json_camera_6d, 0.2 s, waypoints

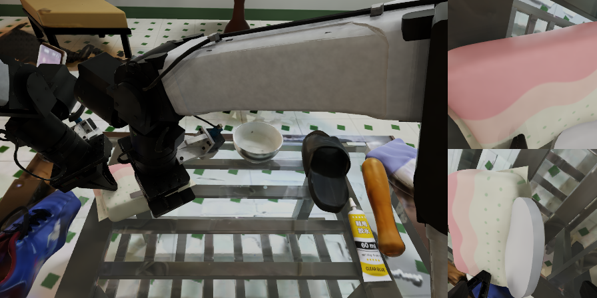R -116 59 472, -20 50 84, 51 79 -34, 95. L -213 68 524, 35 60 72, 89 -45 -6, 0. Camera 480, 3 -73 -69
{"right": {"position": [-0.116, 0.059, 0.472], "rotation": [0.837, -0.360, 0.413, 0.509, 0.789, -0.344], "gripper": 0.095}, "left": {"position": [-0.213, 0.068, 0.524], "rotation": [-0.291, -0.657, 0.695, 0.889, -0.455, -0.058], "gripper": 0.000}}

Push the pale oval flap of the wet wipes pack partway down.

{"right": {"position": [-0.118, 0.057, 0.498], "rotation": [0.841, -0.366, 0.400, 0.518, 0.760, -0.393], "gripper": 0.095}, "left": {"position": [-0.223, 0.096, 0.521], "rotation": [-0.295, -0.605, 0.740, 0.903, -0.429, 0.010], "gripper": 0.000}}
